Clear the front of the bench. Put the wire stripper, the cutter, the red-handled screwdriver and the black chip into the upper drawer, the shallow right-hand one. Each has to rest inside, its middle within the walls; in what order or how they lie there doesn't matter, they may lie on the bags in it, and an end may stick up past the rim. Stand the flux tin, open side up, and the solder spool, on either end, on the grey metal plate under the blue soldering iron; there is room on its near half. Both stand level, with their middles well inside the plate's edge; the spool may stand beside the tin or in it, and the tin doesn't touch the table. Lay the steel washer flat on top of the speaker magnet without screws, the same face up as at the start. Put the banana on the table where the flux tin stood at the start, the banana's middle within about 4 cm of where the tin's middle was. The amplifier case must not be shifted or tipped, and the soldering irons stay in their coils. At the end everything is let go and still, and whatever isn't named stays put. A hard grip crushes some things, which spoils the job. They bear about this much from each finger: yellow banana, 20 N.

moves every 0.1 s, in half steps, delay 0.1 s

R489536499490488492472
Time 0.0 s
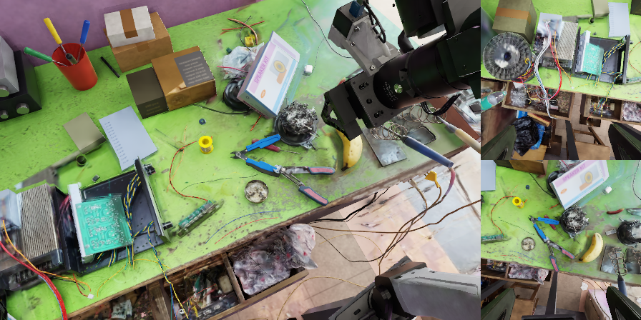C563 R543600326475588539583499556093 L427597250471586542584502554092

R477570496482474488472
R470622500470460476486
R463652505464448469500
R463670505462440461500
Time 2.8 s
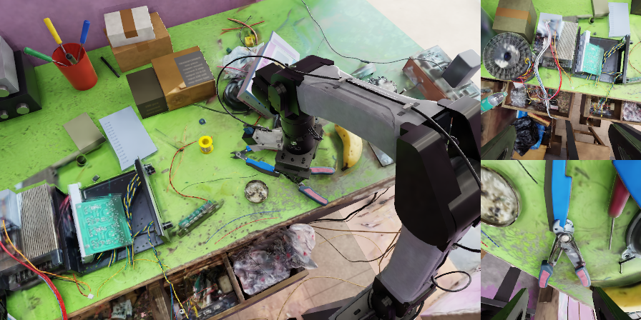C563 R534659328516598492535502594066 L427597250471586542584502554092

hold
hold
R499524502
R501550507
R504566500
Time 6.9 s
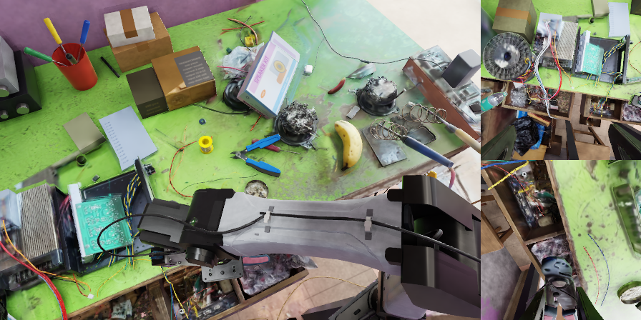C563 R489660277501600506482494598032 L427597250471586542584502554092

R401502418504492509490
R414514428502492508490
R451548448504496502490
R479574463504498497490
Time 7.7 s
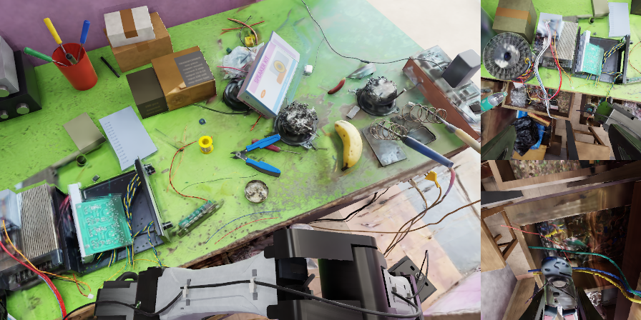C563 R476687263501600506476494597032 L427597250471586542584502554092

R505598521504508497490
R500584521503506499490
R499564518
R499550515
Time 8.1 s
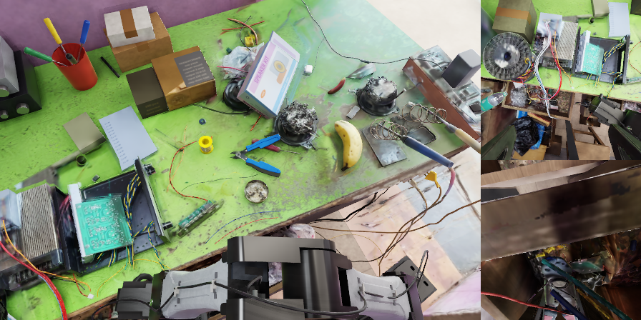C563 R477704265503600506479494598032 L427597250471586542584502554092

R499526511
R498508508
R496506507
R496506507
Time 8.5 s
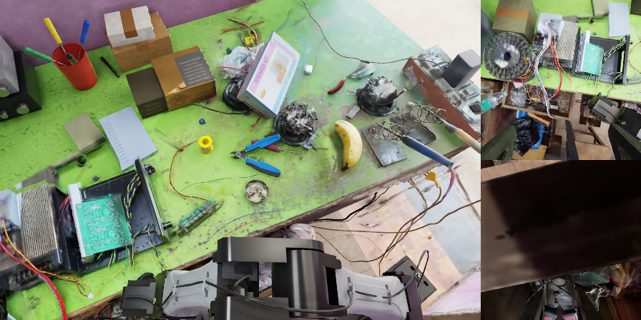C563 R477707266503600507479494598032 L427597250471586542584502554092

R496506507
R497506505
R497504505
R497502505
R497500505
R498500504
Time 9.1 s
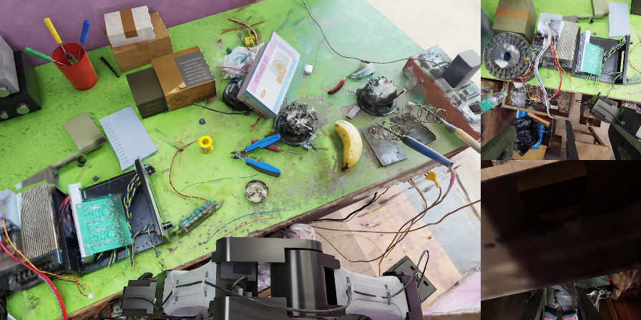C563 R477707266503600507479494598032 L427597250471586542584502554092

hold
hold
hold
hold
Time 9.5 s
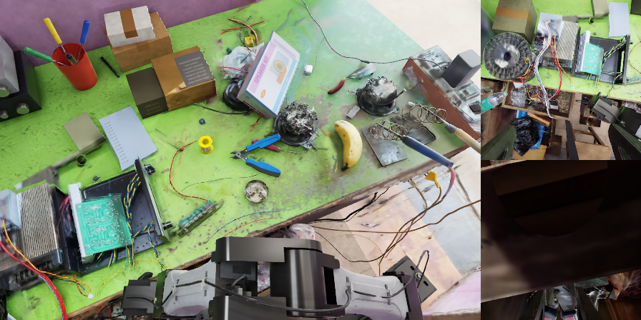C563 R477707267503600508479493598032 L427597250471586542584502554092

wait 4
R498498499500500500516
R498498499500500500516
R498498499500500500514
R496498498
R496498498
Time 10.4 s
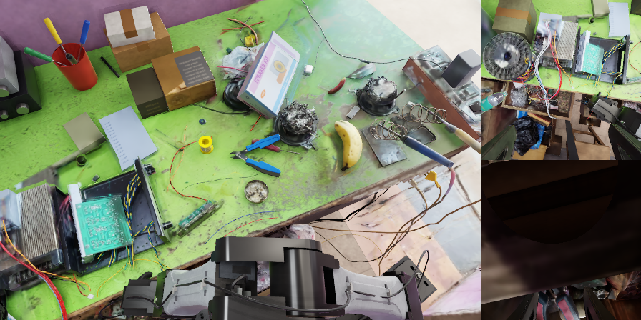C563 R477707267503600508479493598047 L427597250471586542584502554092

R496498498
R474446486500498509500
R454396472499494518500
R448356469499496522500
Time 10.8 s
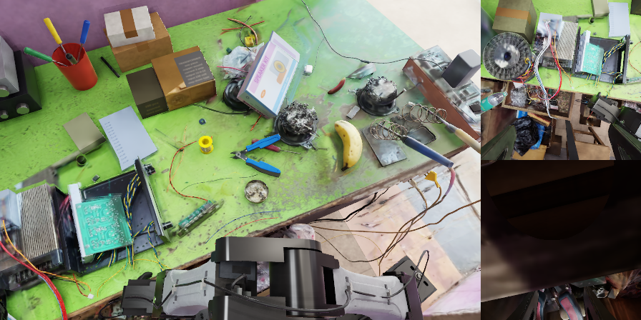C563 R477706267504600508479493598047 L427597250471586542584502554092

R444328469499496527500
R461314476498498524500
R485312482499498518500
R501316503499500515500
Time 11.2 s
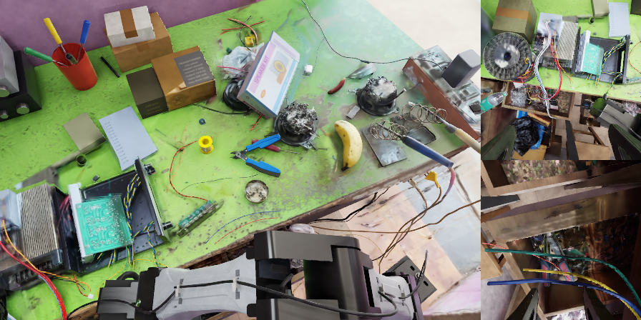C563 R474681265499600508478492597047 L427597250471586542584502554092

R504318518499502518500
R535354544499504513500
R565388568498506508500
R588422597499508506500
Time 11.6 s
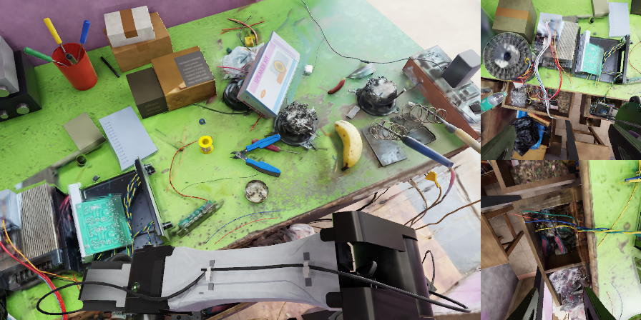C563 R478657271495600508482491598047 L427597250471586542584502554092

R604446610499508506500
R603466620498508508500
R598474625498506508500
R569486636499504511500
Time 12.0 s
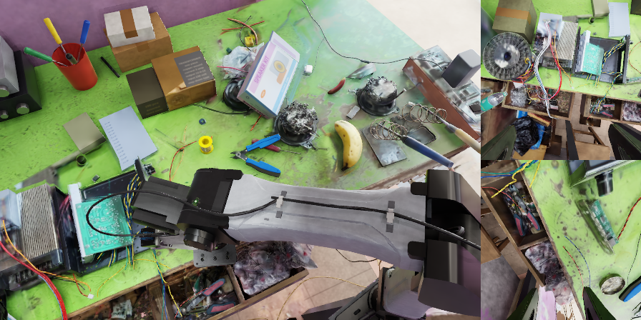C563 R494651294494599510494490599047 L427597249471586542584502554092

R541492646499504513500
R526504649499502515500
R512512648499502515500
R508516639497496514500
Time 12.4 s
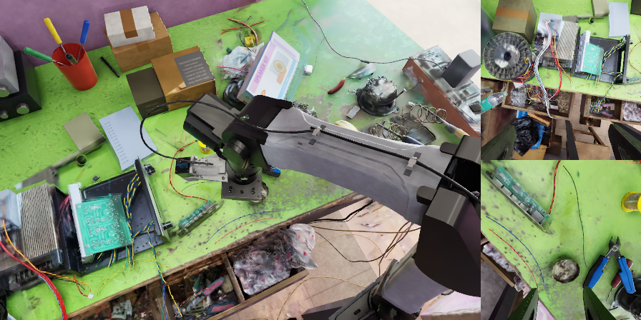C563 R502652322489599512505489599047 L427597249471586542584502554092

R506512631496490516500
R502504599498482517500
R497498572499476515500
R498506520492478510500
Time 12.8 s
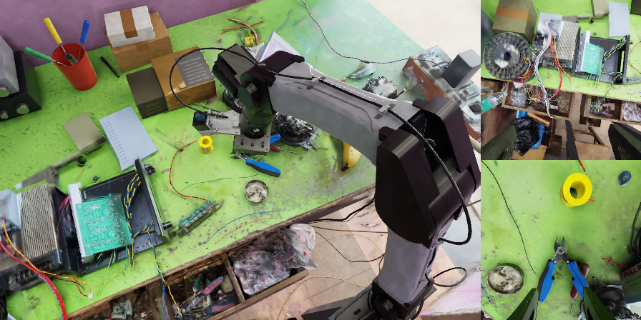C563 R506656342485598511505490599047 L427597249471586542584502554092

R501518487489482503500
R500516475490488501500
R500512475490492501500
R501512478490494501500
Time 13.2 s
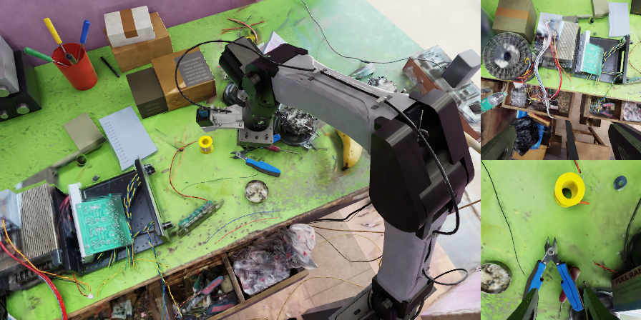C563 R505656343483598509500491600047 L427597249471586542584502554092

R501512478490496501500
R501512478490496501500
R503512479490498501500
R502510480493498501500
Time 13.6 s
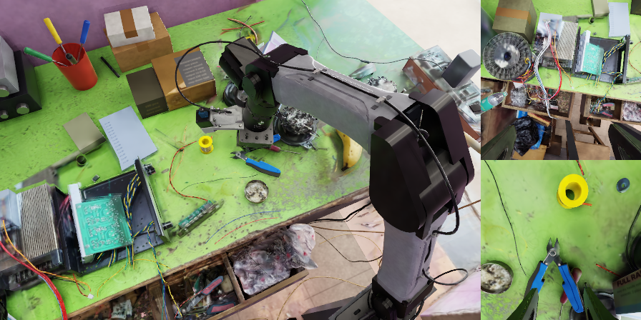C563 R505657343482598507499492600047 L427597249471586542584502554092

R502506488
R501502494
hold
hold
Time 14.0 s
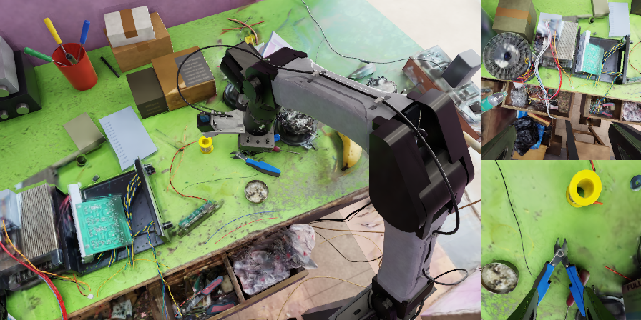C563 R506658341482598504498495600047 L427597249471586542584502554092

R500496500
R500496500
R500496500
R499496502
R499494502
R499494502
R497494501
R494520503502498501515
R489544503502494501515
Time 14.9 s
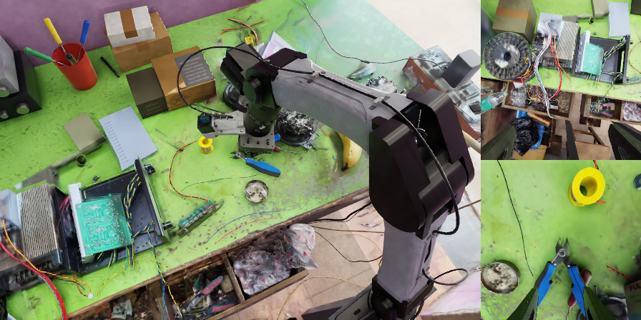C563 R506659340482598504498496600050 L427597249471586542584502554092

R492560502500496500508
R497568496
R502566496496498495500
R504558497496500495500
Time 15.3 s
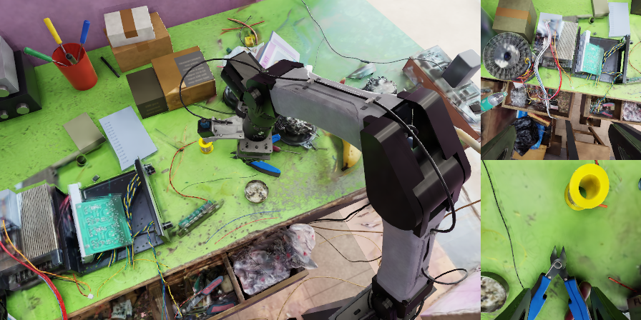C563 R505666341481598506497493600061 L427597249471586542584502554092

R503540499
R503528499
R501522498
R500520500
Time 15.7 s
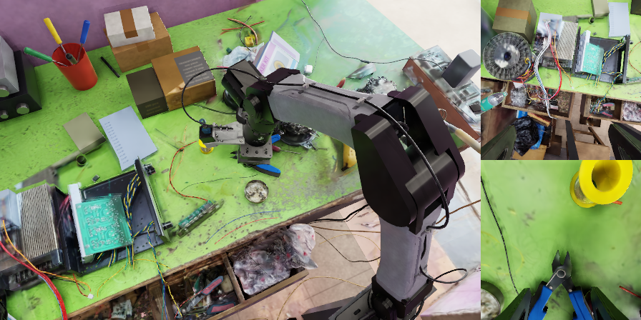C563 R505669341481598506497494600061 L427597249471586542584502554092

R500520500
R501518498
R501510498
R502504501
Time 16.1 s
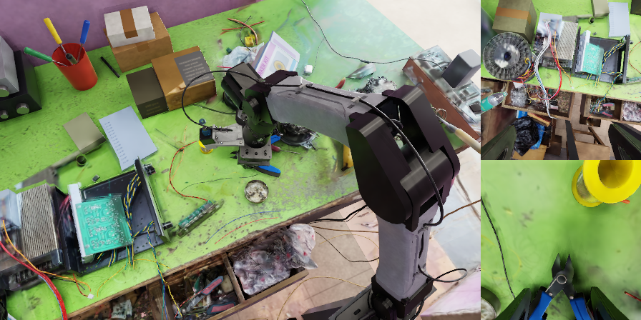C563 R505671341482598504497495600061 L427597249471586542584502554092

hold
hold
R499500502500500500495
R499500502500500500495
R499500502500500500494
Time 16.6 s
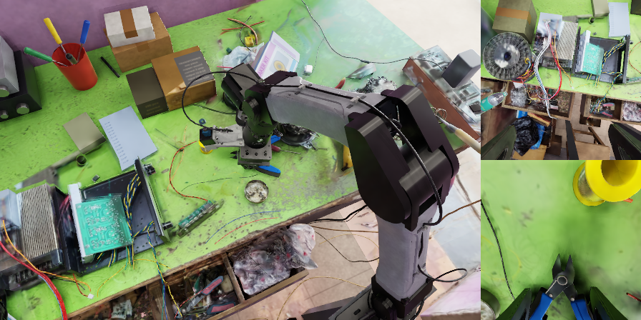C563 R505671341482598504497495600057 L427597249471586542584502554092

R499498502500500500494
R499498502500500500494
R499498502500500500494
R499498502500500500494
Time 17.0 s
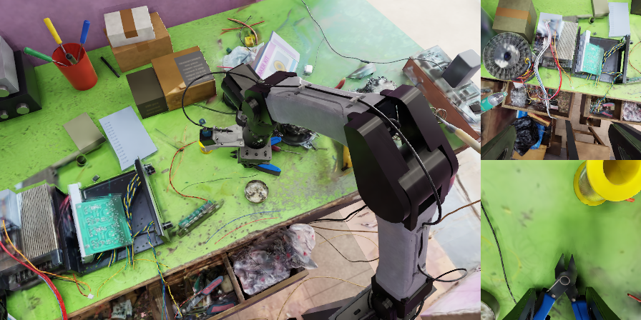C563 R505672341483598504497495600050 L427597249471586542584502554092

R499498502500500500494
R499496502500500500494
R499496502500500500494
R499496502502500501494
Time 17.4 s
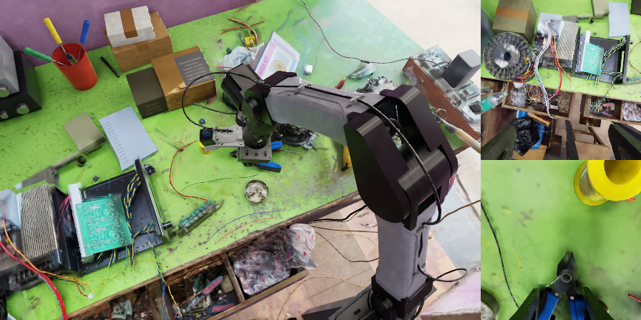C563 R505672341483598504497496600042 L427597249471586542584502554092

R498496504502500501494
R498496504502500501494
R498496504502500501495
R498496504502500501495
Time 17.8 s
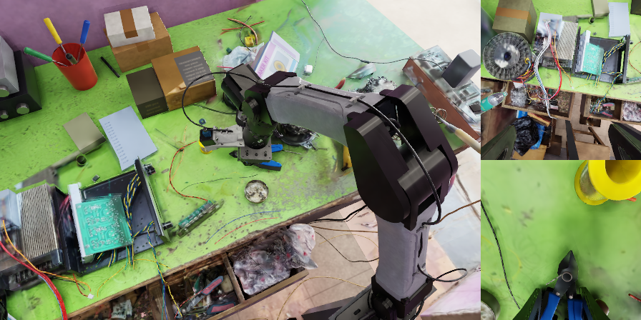C563 R505672341483598504497496600039 L427597249471586542584502554092

R478446506510498508507
R460396510517498514500
R465408460515508510500
R474432410510518508500
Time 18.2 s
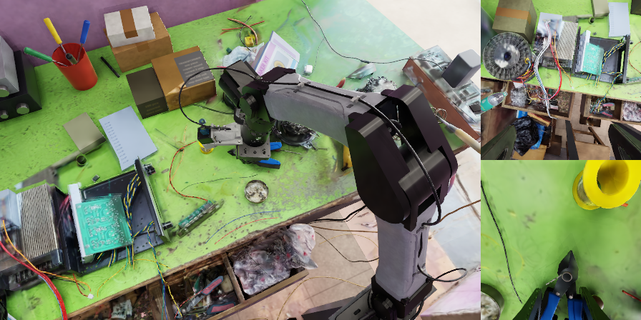C563 R503666341482598506496493600039 L427597249471586542584502554092

R489446362503512504500
R500456347499504502500
R502450355500490504500
R502444360502482505500
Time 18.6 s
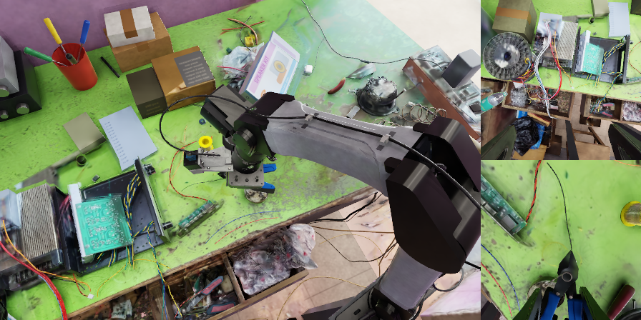C563 R500659317481598506494492600039 L427597249471586542584502554092

R490454364502476505500
R478468362500474504500
R449484365500474504500
R425492370500474504500
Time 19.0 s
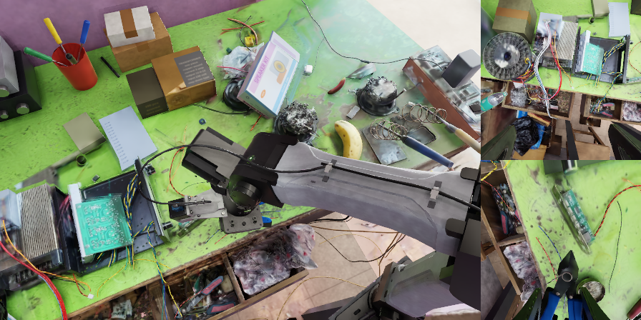C563 R494653294478598503475491596039 L427597249471586542584502554092

R416502374501478503500
R407510383500480504500
R415526396500484504500
R424534410500486504500
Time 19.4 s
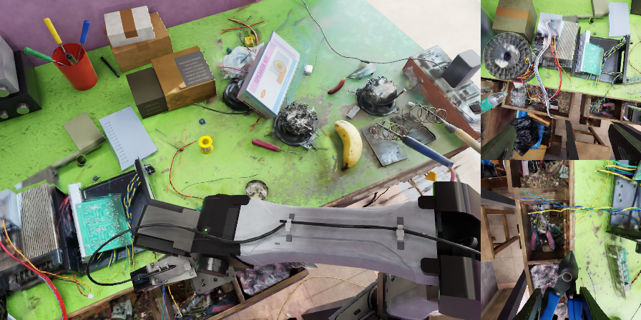C563 R480656272478598498458492590039 L427597249471586542584502554092

R459564434501490498500
R488588450502492492500
R508612473502494492500
R525636488501494489500
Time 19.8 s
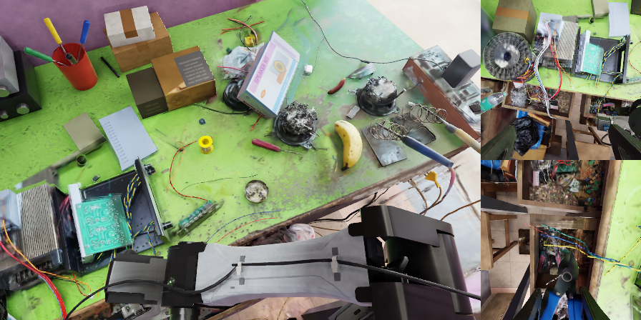C563 R472669263477597497452491587039 L427597249471586542584502554092

R530650507501498489500
R530654521500500491500
R527638522500500491500
R524622522500500491500
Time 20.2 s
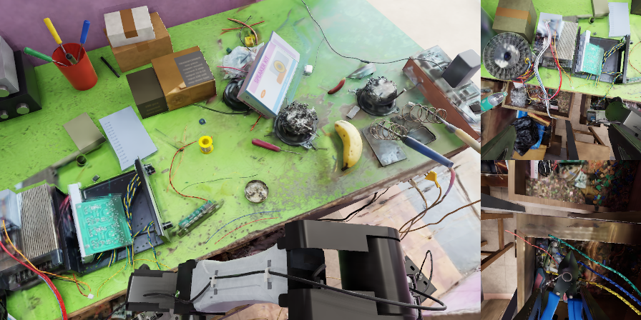C563 R473693264479598497451492587040 L427597249471586542584502554092

R506582517502500496500
R490550515501498503500
R503528511500500500500
R518518508500500496500
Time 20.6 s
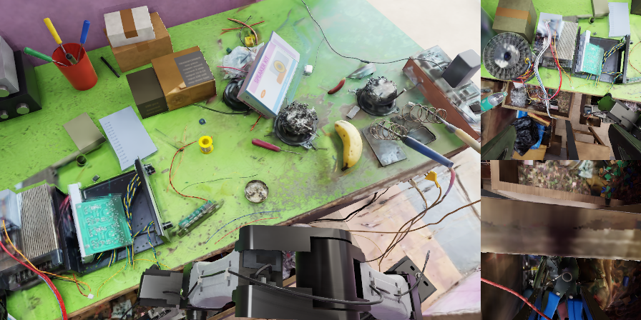C563 R473705266480598498450492586040 L427597249471586542584502554092

R518510505
R516506504
R516506504
R516506504
R515506506
R516506504
R516508504
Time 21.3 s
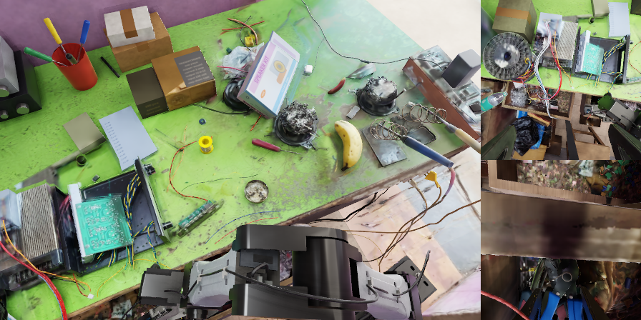C563 R474706266481598498450493586040 L427597249471586542584502554092

R511504504
R505502503
hold
hold
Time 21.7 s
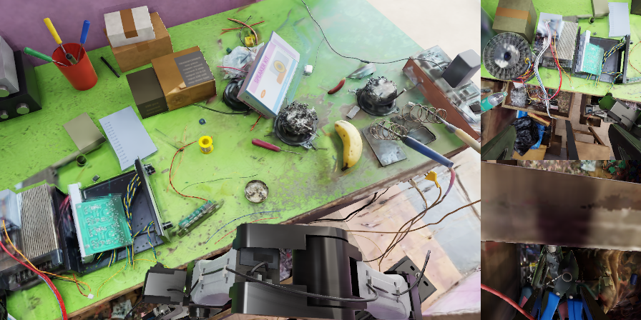C563 R475706266483598498450493586040 L427597249471586542584502554092

hold
hold
R498498499499500502516
R498498499499500502516
R500498500500500500509
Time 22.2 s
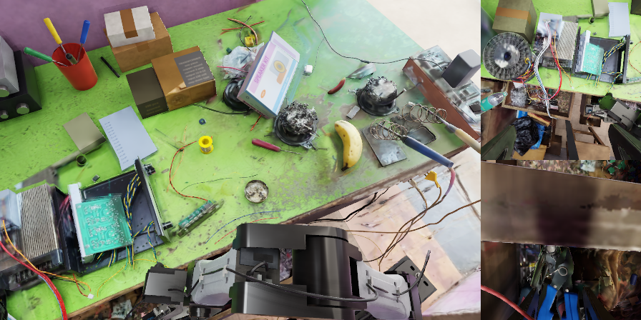C563 R475706266482598498450493586054 L427597249471586542584502554092

hold
hold
hold
R493452487500498504500
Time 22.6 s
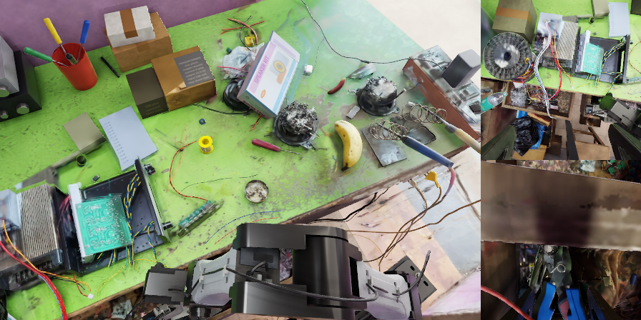C563 R475706266482598498450493586054 L427597249471586542584502554092

R487406474500496509500
R464354474501496519500
R440322476501496528500
R453316481501498523500
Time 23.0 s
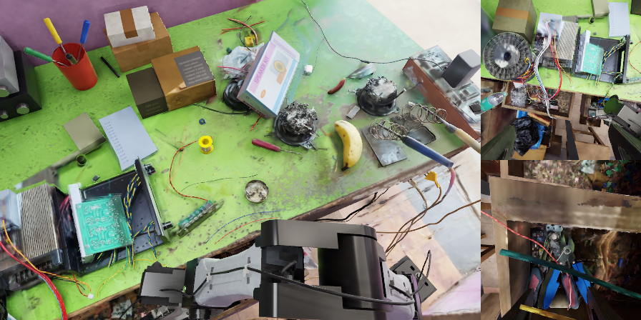C563 R476691265482598497449493586054 L427597249471586542584502554092

R466316488498500520500
R484328505499504515500
R491338520500508516500
R528384545501514507500
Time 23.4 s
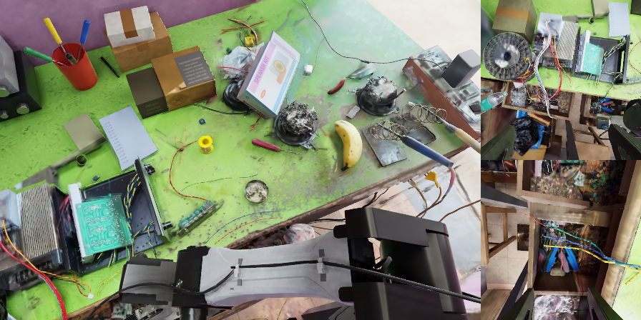C563 R477666265480598497449492586054 L427597249471586542584502554092

R562422570502522496500
R583456598504530493500
R593480613505534491500
R601498624506536489500
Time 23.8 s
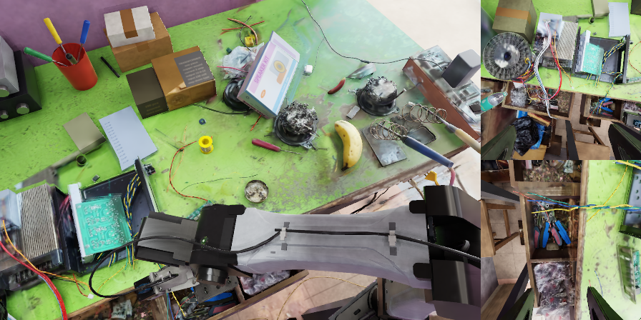C563 R489657280484599501464493593054 L427597249471586542584502554092

R600504630507536488500
R581502643508538486500
R563498656508540486500
R545492664503544486500
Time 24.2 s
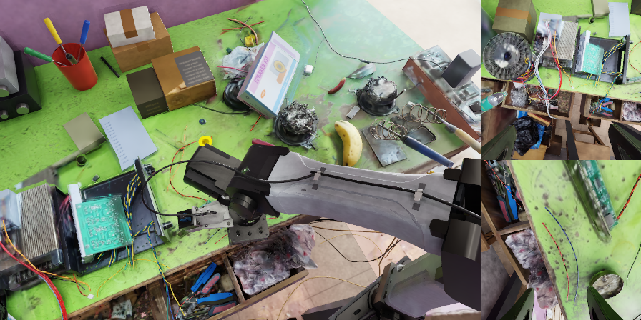C563 R505659304493600506489494599054 L427597249471586542584502554092

R530488669501546485500
R520482671500550484500
R516480671499552481500
R509482653500548475500
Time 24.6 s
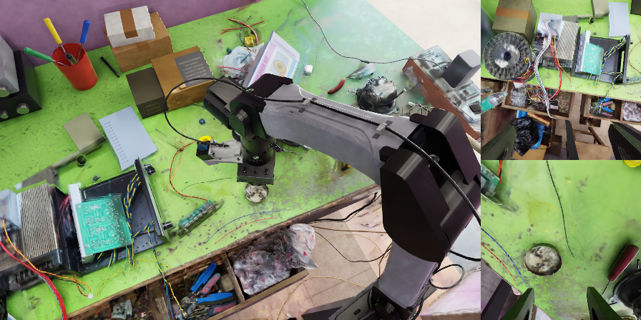C563 R511657332506600502516497599054 L427597249471586542584502554092

R508484635500544470500
R501490594504532477500
R498496570506524485500
R505504528502514488500
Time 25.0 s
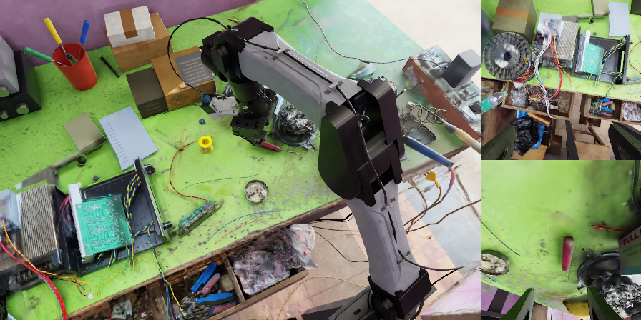C563 R513656348521598496533497594054 L427597249471586542584502554092

R509516505499508490500
R509516496498504492500
R506514497497504494500
R505514496497504494500
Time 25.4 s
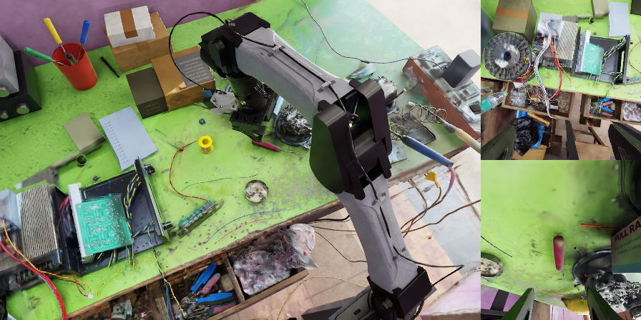C563 R514656349523597496535496593054 L427597249471586542584502554092

R504512497497504494500
R504512497498502495500
R502512501
R500508500
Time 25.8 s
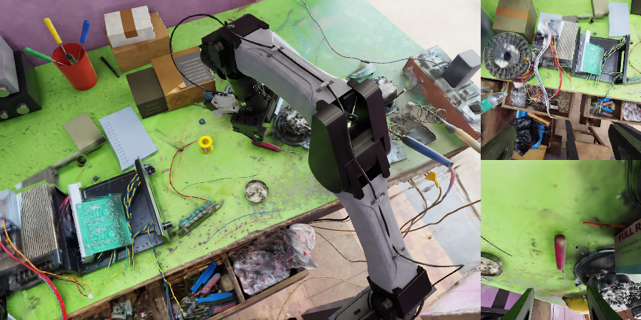C563 R515657349525597495536496593054 L427597249471586542584502554092

R500506500
R498504499
hold
hold
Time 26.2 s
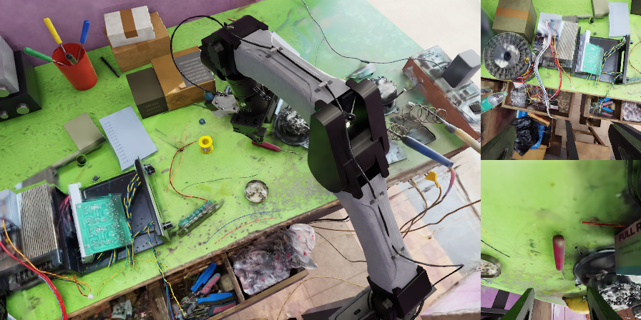C563 R515658349525597494537496593054 L427597249471586542584502554092

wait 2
R508504493507498492495
R516510488516496484495
R517538486511496481494
R510546490508496486494
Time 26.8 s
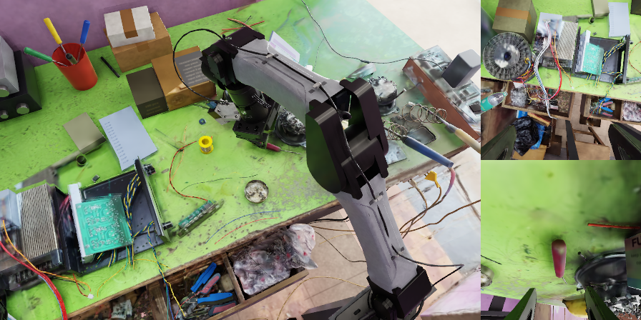C563 R518665347534594495535492593049 L427597249471586542584502554092

R503534499507498495494
R504530500505500496494
R507514504504502497494
R514506508501504498495
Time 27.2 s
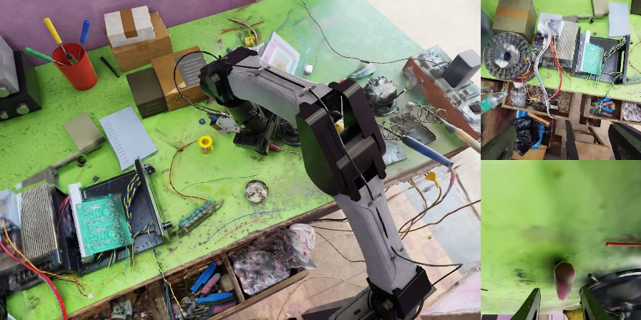C563 R518670347536593498535489593040 L427597249471586542584502554092

R513504505
R508504502
R508504502
R508504502
R508504502
R508504502
R508502502
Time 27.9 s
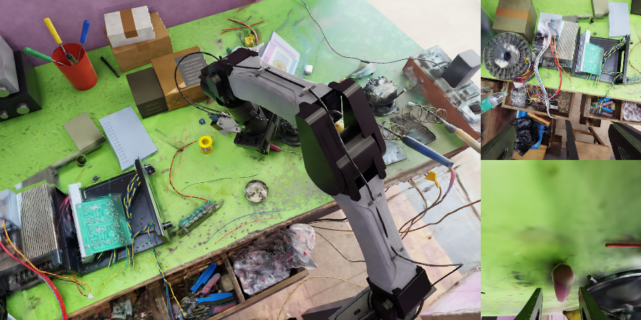C563 R519671347536593498535489593038 L427597249471586542584502554092

R504500502
hold
hold
hold
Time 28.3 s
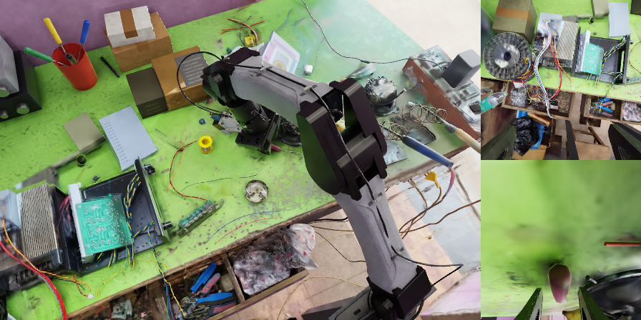C563 R519671347536593498535489593038 L427597249471586542584502554092

R499500502500500500463
R499500502500500500463
R499500502502500501486
R499498502502500501487
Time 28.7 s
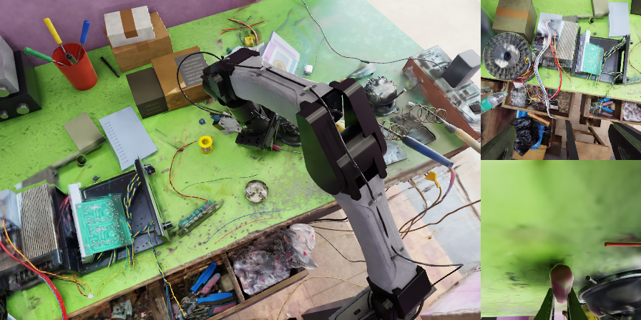C563 R519671347536593498535488593015 L427597249471586542584502554092

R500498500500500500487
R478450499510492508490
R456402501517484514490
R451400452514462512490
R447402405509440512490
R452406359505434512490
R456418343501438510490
